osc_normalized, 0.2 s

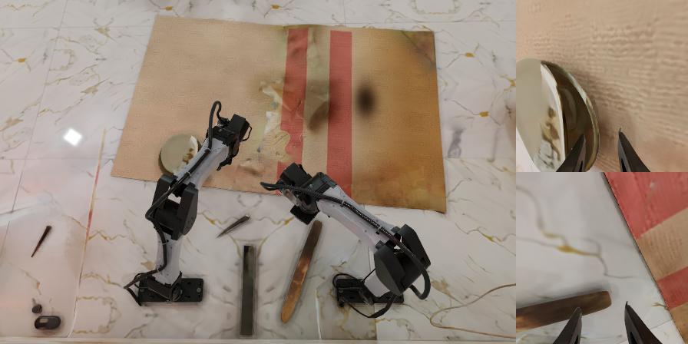R 231 -116 86, 3 -2 -100, 79 -62 3, 38. L 436 200 56, 27 44 -86, -6 -88 -47, 28. Camera -8 6 1112, 34 3 -94, 0 -100 -3

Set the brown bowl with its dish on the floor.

[0.115, -0.004, -0.006, 0.005, 0.006, 0.213, 0.17, 0.002, 0.018, -0.038, 0.000, 0.000, 0.000, 0.40]
